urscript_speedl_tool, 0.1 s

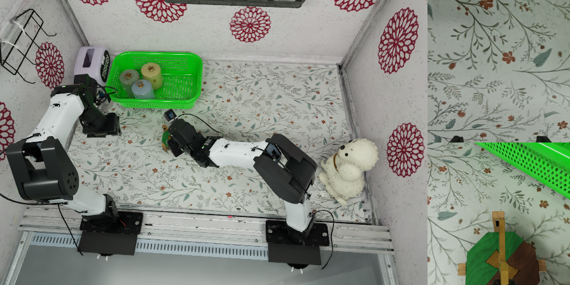R -138 805 466, -50 60 62, 78 1 62, 5. L -353 790 460, 10 99 10, 99 -11 5, 55. Camera 912, 0 88 48, 100 0 0

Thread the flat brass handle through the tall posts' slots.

speedl(in_tool([-0.008, 0.002, 0.006, 0.03, -0.28, -0.07]), a=5) # right
rq_move(254) # right
speedl(in_tool([0.000, 0.000, 0.000, 0.00, 0.00, 0.00]), a=5) # left
rq_move(104) # left
